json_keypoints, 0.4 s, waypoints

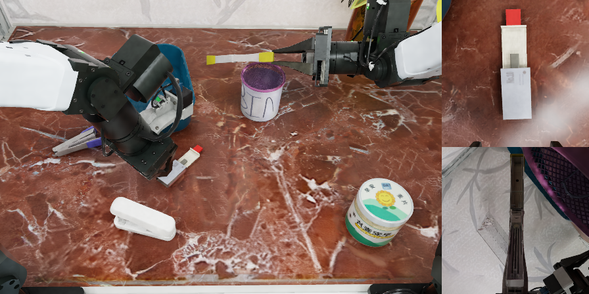R 400 -98 161, 20 97 -14, -64 2 -77, 17. L 230 118 68, 24 -23 -94, -66 -75 1, 47. Camera -164 24 571, 65 -2 -76, -1 -100 2
{"right": {"points": [376.6, -214.4, 177.2, 412.1, -98.3, 174.7, 388.6, -97.6, 146.6]}, "left": {"points": [200.9, 145.7, 181.0, 208.1, 93.2, 68.3, 252.1, 143.2, 67.5]}}

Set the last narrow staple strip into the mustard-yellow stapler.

{"right": {"points": [377.0, -213.2, 174.0, 402.2, -95.6, 168.2, 395.1, -96.8, 149.3]}, "left": {"points": [200.7, 145.3, 177.1, 208.4, 95.1, 63.4, 251.3, 146.0, 63.3]}}
